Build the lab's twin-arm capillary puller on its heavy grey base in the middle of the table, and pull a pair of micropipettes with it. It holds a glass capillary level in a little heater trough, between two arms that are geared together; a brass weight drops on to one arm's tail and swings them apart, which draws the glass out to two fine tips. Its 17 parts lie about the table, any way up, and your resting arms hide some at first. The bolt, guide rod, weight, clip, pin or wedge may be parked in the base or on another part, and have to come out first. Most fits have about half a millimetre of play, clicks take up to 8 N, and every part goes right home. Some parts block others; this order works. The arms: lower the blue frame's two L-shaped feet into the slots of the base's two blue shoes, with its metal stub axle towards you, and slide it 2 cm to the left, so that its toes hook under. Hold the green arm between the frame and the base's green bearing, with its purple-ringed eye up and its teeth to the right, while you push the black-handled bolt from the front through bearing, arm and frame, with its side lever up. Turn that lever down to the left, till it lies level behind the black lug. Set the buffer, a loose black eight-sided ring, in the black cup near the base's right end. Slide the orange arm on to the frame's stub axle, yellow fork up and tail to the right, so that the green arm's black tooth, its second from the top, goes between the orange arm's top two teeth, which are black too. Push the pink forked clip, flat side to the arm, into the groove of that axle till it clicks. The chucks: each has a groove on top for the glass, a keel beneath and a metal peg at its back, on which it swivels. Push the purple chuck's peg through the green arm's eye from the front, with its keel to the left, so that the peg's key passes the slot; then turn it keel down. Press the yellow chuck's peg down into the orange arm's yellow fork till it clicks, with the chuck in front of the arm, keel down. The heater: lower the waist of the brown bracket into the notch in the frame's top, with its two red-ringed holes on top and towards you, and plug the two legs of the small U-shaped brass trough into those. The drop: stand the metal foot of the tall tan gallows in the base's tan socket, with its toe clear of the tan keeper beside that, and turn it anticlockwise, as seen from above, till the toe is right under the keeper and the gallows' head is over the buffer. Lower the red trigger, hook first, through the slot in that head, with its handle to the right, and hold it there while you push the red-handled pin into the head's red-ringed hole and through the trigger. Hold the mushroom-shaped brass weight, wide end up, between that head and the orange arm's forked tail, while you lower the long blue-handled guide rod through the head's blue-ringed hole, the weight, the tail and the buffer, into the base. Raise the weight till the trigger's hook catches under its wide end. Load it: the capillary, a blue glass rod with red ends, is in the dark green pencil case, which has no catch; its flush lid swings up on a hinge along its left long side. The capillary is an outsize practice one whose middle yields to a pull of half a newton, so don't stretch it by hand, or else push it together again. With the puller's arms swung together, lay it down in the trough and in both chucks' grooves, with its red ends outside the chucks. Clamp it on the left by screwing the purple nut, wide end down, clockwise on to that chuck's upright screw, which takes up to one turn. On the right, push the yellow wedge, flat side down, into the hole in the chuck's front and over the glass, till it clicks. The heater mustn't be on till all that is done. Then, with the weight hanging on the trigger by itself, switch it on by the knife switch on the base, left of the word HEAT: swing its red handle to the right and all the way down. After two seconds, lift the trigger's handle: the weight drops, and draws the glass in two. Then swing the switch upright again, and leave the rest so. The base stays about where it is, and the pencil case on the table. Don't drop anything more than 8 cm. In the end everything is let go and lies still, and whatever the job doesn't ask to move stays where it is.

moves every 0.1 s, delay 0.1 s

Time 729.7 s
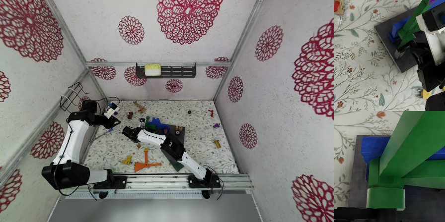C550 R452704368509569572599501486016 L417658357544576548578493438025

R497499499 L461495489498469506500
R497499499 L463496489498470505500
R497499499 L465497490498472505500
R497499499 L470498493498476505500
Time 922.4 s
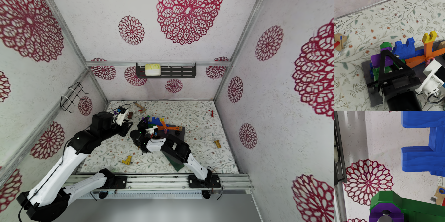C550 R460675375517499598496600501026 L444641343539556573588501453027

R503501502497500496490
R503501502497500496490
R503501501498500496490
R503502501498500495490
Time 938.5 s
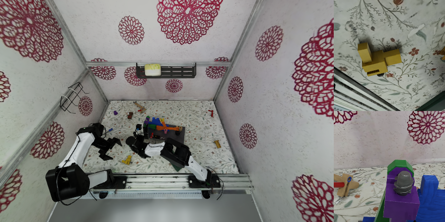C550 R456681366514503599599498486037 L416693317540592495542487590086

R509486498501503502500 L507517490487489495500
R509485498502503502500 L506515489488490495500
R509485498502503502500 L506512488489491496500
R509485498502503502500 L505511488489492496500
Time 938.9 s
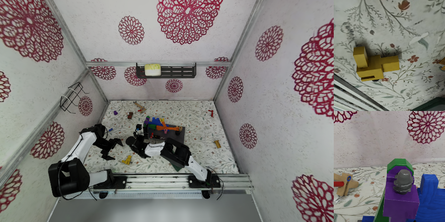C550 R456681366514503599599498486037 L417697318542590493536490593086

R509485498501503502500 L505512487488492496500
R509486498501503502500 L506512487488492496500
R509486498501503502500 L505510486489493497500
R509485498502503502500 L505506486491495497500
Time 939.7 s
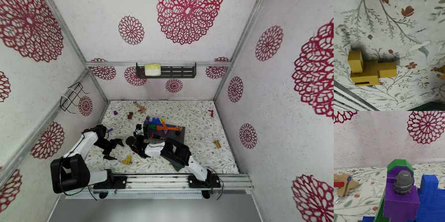C550 R456681366514503599599498486037 L418700319545589493530493595086

R509485498501503502500 L504503484491497498500
R509486498501503502500 L504503484491497498500
R509485498502503502500 L504503483492498498500
R508484498502503502500 L504503483492498498500
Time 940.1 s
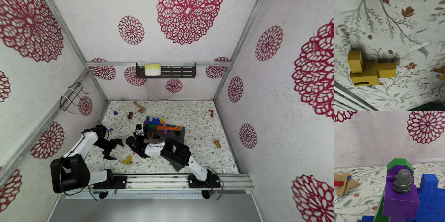C550 R456681366514503599599497486037 L418700319545589493529493595086

R508484498502502503500 L504503483492498498500
R509485498502503503500 L504502484492498498500
R509485498502503502500 L504502484492498498500
R509485498501503502500 L504502484492498498500
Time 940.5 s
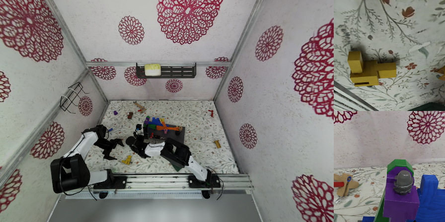C550 R456681366514503599599498486037 L418700319545589493529493596086

R509485498501503502500 L504502484492498498500
R509486498501503502500 L504502484492498498500
R508485498502503502500 L504502485492498498500
R508484498502503502500 L503500487493498498500
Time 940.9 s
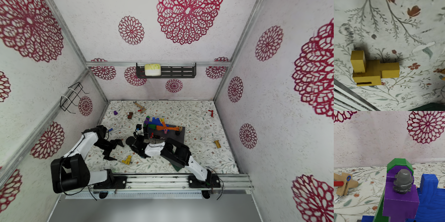C550 R456681366514503599599498486037 L418701318545589491528496596086

R508484498502503502500 L502500492496499499500
R508485498502503503500 L501499494497499499500
R509485498502503503500 L501500495
R508485498502503503500 L501500495
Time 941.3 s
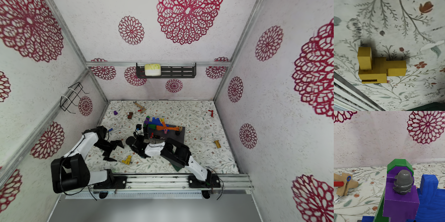C550 R456681366514503599599498486037 L418701316546588488527498596086

R508485498502503503500 L501500495
R509485498502503502500 L501500495
R509485498502503502500 L500499496
R508485498502503502500 L500499496
R509486498501503502500 L500499498
R509486498501503502500
R509486498501503502500
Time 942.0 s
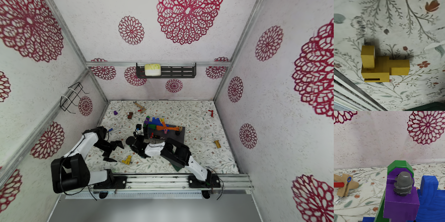C550 R456681366514503599599498486037 L418701315546588488527499596086

R509485498502503502500
R508485498502503502500
R508485498502503503500
R509486498501503502500
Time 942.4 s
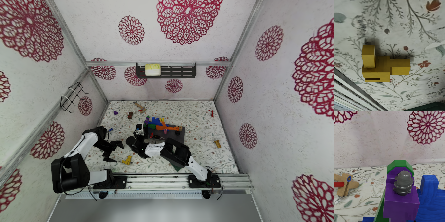C550 R456681366514503599599498486037 L419701315547588487527500596086

R509486498501503502500
R509486498501503502500
R508485498502503502500
R508485498502503502500
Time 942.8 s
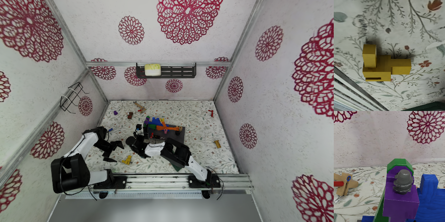C550 R456681366514503599599498486037 L419701315547588487527500596086

R508485498502502503500
R508485498502503502500
R509486498502503502500
R509486498501503502500
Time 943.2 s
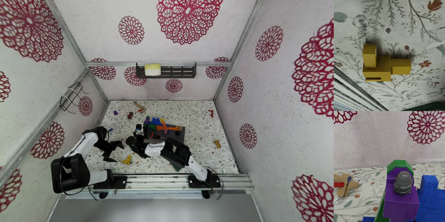C550 R456681366514503599599498486037 L419701315547588487527500596086

R509486498501503502500
R509486498501503502500
R509485498501503502500
R508485498502503502500
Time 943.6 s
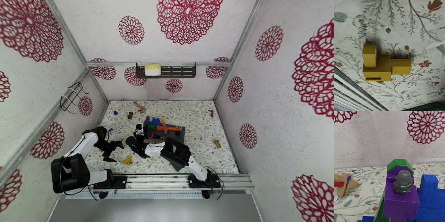C550 R456681366514503599599498486037 L419701315547588487527500596086

R508485498502503502500
R508484498502502502500
R508485498502503502500
R508485498502503502500
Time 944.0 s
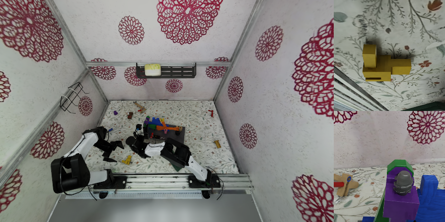C550 R456681366514503599599498486037 L419701315547588487527500596086

R509486498501503502500
R509486498501503502500
R509486498501503502500 L506511498
R508486498502503502500 L512523496500499500500
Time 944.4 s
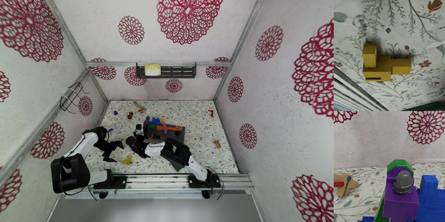C550 R456681366514503599599498486037 L419701315547588487527500596086

R508485498502503502500 L517532494
R508485498502503503500 L518533496501499500500
R509486498501503502500 L512523504504498500500
R509486498501503502500 L509520507505498500500
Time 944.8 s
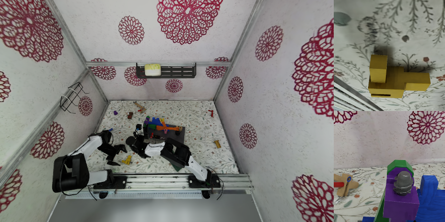C550 R456681366514503599599498486037 L424710311547587484527504596086

R509486498501503502500 L508518507504498500500
R508485498502503502500 L508517504503499500500
R508485498502502502500 L508515502
R508484498502503503500 L507513502
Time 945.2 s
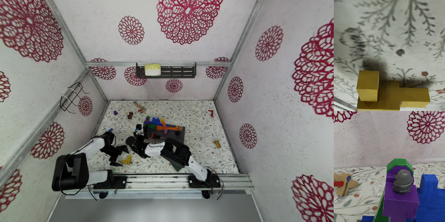C550 R456681366514503599599498486037 L425713312547587486525502597086

R509485498502503503500 L507513502
R509486498501503502500 L506511501
R509486498501503502500 L506511501
R509486498501503502500 L505511500
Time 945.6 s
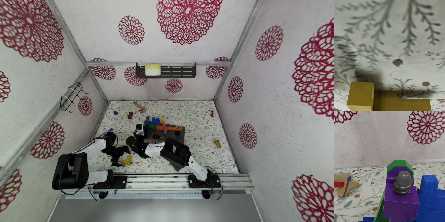C550 R456681366514503599599498486037 L427716312547587487524501597086

R508485498502503502500 L505511500
R508485498502503502500 L504509500
R508484498502503502500 L503506501
R508485498502503502500 L502504500
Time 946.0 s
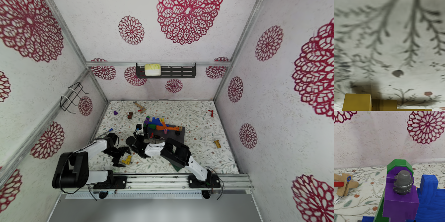C550 R456681366514503599599498486037 L428718312547587487524501597086

R508485498502503502500 L502504499
R508485498502503503500 L502504499
R509486498501503503500 L502504498
R509486498501503502500 L502504498
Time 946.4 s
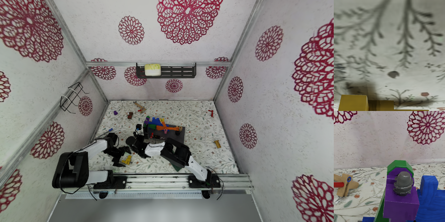C550 R456681366514503599599498486037 L428718312547587488524501597086

R509486498501503502500 L502504498
R508485498502502502500 L502504498
R508485498502502502500 L502504498
R508485498502502502500 L502504498
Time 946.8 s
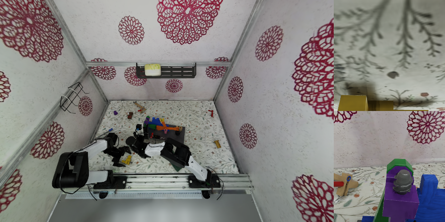C550 R456681366514503599599498486037 L428718312547587488523501597086

R508486498501503502500 L502504498
R508486498501503502500 L502503498
R508486498501503502500
R508485498502503502500
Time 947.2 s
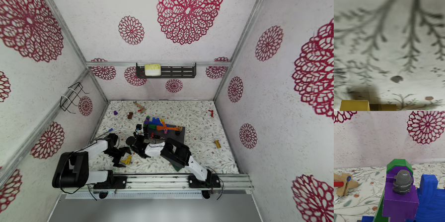C550 R456681366514503599599497486037 L429719312547587488524501597086

R508485498502503503500
R508484498502503503500
R508485498502503503500
R508485498502503503500
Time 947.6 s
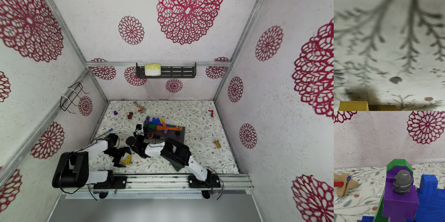C550 R456681366514503599599498486037 L429719312547587488525500597086

R508485498502503503500
R508485498501503502500
R508485498501503502500
R507486498501502502500
R506489499
R506491499
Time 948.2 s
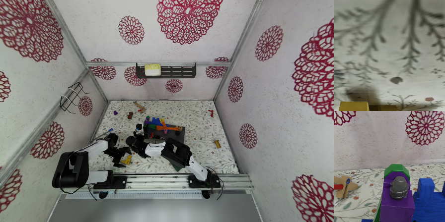C550 R457680366514503599599499486037 L429719312547587488525500597086

R506491499
R506491499 L500500500500500500460
R506492499 L500500500500500500460
R506492499 L500500500500500500460
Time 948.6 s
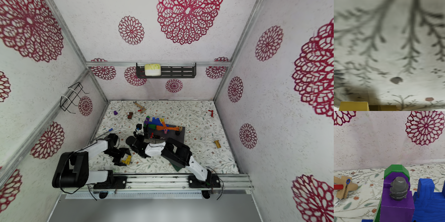C550 R457679366514503599599499486037 L429719312547587488525500597061

R506492499 L500499500500500500460
R505495499 L500499501500500500460
R505496499 L500499501500500500460
R505496499 L500499501
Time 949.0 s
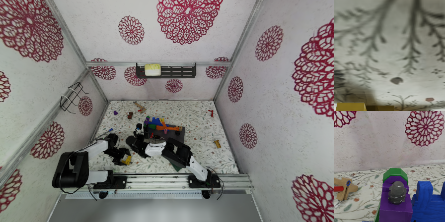C550 R457678366514503599599500486037 L429719312547587488525500597061

R505496499 L500499501
R505496499 L500499501
R505496499 L500499501
R505496499 L500499501
R504496499 L500499501
R502497500 L500499501
L499500501
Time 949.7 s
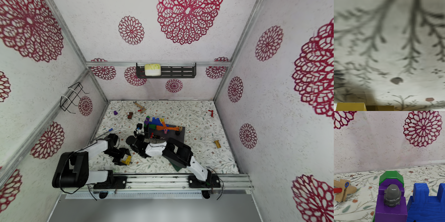C550 R458677365515502599599500485037 L429719312547587488525500597061

L499500501
L500499501
R509496496497497499500 L500499500
R517492492495494498500
R526485488492491498500
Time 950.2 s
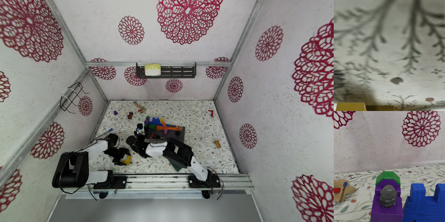C550 R460677365515503599599499485037 L429719312547587488525500597061

R527481487490488499500
R528483486487485498500
R529490487485483496500
R521500492486485495500
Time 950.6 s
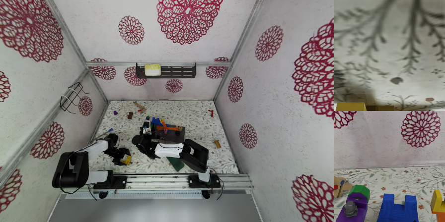C550 R470667359505510599600499495037 L429719312547587488525500597061

R520502492485484494500
R521503490483482493500
R516507492485485493500
R517502492485484495500
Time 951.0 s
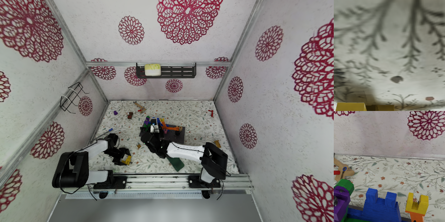C550 R481661356491524597599497510037 L429719312547587487525501597061

R517504492483482494500
R521505493481479492500
R522501493480477492500
R517503493480475492500
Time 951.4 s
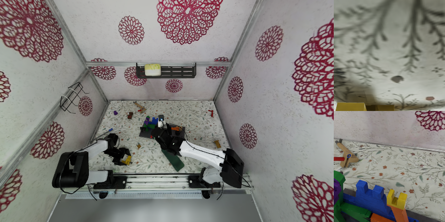C550 R489657355481535592598498521037 L429719312547587487525501597061

R512505494479474491500
R507503496479473492500
R504501497480472494500
R501501498480472495500
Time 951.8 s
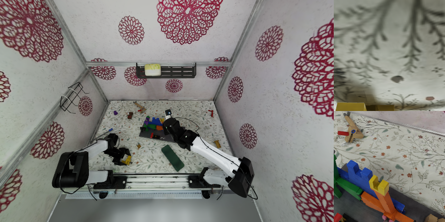C550 R498656356469552579593498538037 L429719312547587487525501597061

R499503498480471495500
R495504501480471496500
R494509503479471496500
R493512503480473496500
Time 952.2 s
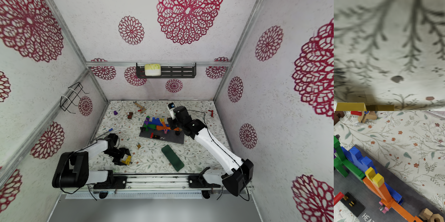C550 R503654359458566563584502554037 L429719312547587487525501597061

R492511502482475498500
R491509499486479499500
R491508498488482500500
R491506497492487501500 L500489500
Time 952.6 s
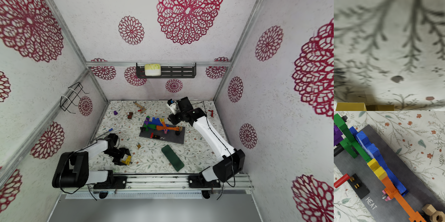C550 R503655362452576544574509567037 L429719312547587487525501597061

R492504497495490502500 L500477501
R493504498496493502500 L502474502502502500490
R493502500497495502500 L503477500503504500490
R493501501498496502500 L504486495502506499490
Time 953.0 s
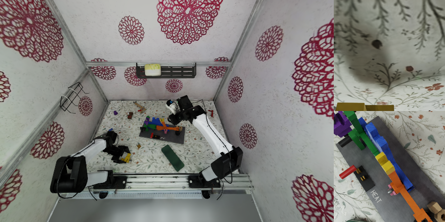C550 R503656361450578538570511571037 L429713314547588491525496597061

R493501503498496503500 L504491495503508499490
R493500503498496503500 L506491499506509499490
R493500503498496503500 L507490503509511498490
R493500503499496502500 L508488506512512498490
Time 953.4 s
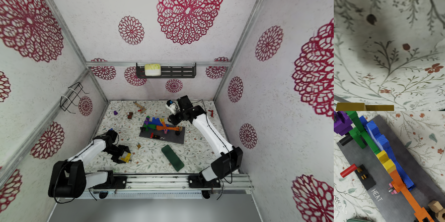C550 R503657360450578537570511571037 L430709313547588492534491594061

R493500504499496502500 L509488509514513498490
R493500504499497502500 L511486510516515498490
R493500504499497502500 L512485512517516497490
R493500504499497503500 L513483514519517497490
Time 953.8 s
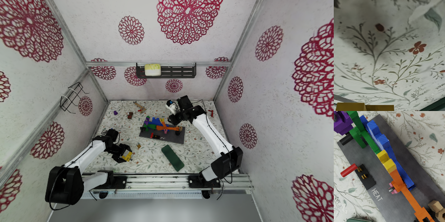C550 R503657360450578537569511571037 L433706315547588496544480587061

R493500504499497503500 L513483515521519497490
R493500504499497503500 L514482516522520497490
R493500504499497503500 L514482518523520498490
R493500504499497502500 L515482520524520498490
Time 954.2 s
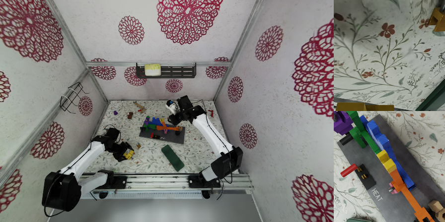C550 R503657360449578537569511571037 L436701317548588502559466574061

R494500504499497502500 L515481521525520498490
R495500504 L514481521525520499490
R497499502 L514481522526520499490
R497499502 L514480523526520499490
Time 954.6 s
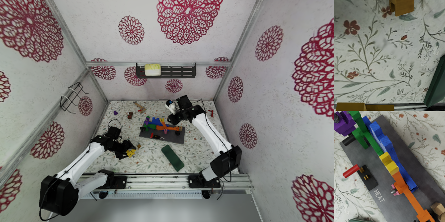C550 R502657361448578535568513572037 L440697319550586508571454553061

R497499502 L514481523527519500490
R497499502 L510485521522514500490
R497499503 L510485521521513500490
R497499503 L509485521520512500490
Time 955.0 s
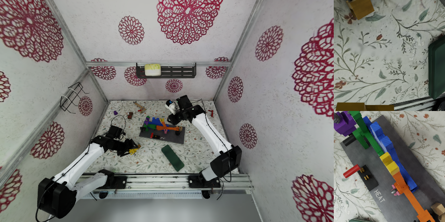C550 R502657361448578535568513572037 L443693322553584513578445530061

R497499503 L510484521521512500490
R497499503 L508487520518509500490
R497500502 L507487519517508500490
R498500502 L507487520517507500490
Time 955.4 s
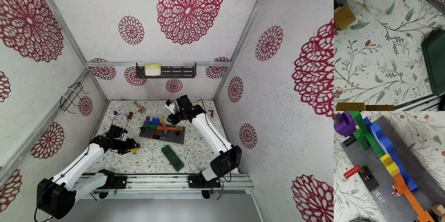C550 R502657361448578535568513572037 L445691323554582516581443517061

L508486520518508499490
L508485520518508499490
L508485520517507499490
L507487518515506499490
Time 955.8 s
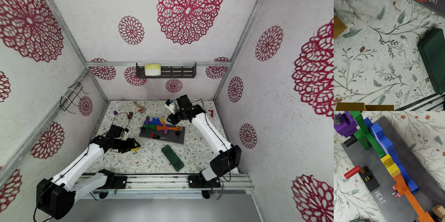C550 R502657361447578535567513573037 L446690325555581519582443507061

L505488517513504499490
L504489516511502499490
L504490516510501499490
L504490516510501499490
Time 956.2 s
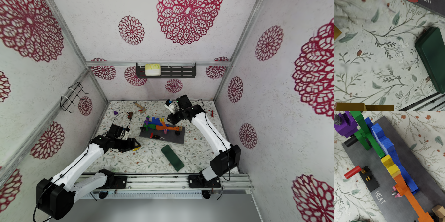C550 R501657361447578534567514573037 L447689325556581520582443503061

L504490515510501499490
L504490515510500499490
L504490515509500499490
L503490516509500498490
L503491516509500498490
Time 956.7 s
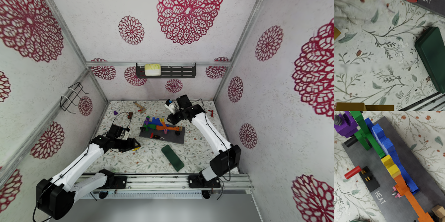C550 R501657361447577534567514573037 L447689325556581520582443502061

L503491515509500498490
L504491515509501498490
L504491515509501498490
L504491515509500498490
L504491515509500498490
L504491515509500498490
L504491514508500498490
L504491514508500498490
L504491514508500498490
L504491514508500498490
L504491514508500498490
L504491514508500498490
L503492513508500499490
L502493511506500499490
L501496507504500500490
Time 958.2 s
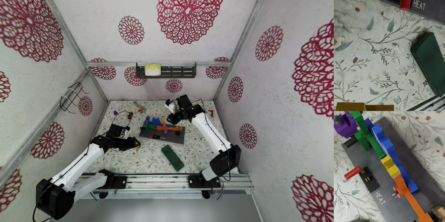C550 R501657361447577535567514573037 L448687328557579524581442499061

L501498505503500500490
L500499503
L504494507509505501490
L508490510514511501490
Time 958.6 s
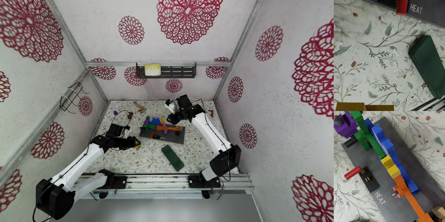C550 R501657361447577535567514573037 L448687328557578525581442498061

L511486513520515502490
L513483515523517502490
L514483515524518502490
L513483516525518503490
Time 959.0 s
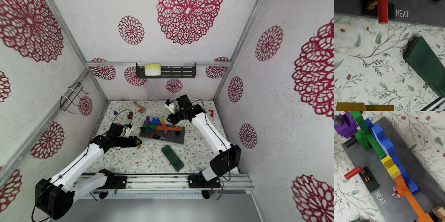C550 R501657361447577535567514573037 L451683331560574529580445476061

L514482516526518503490
L514483516526518503490
L514483516526517503490
L514483517526517503490
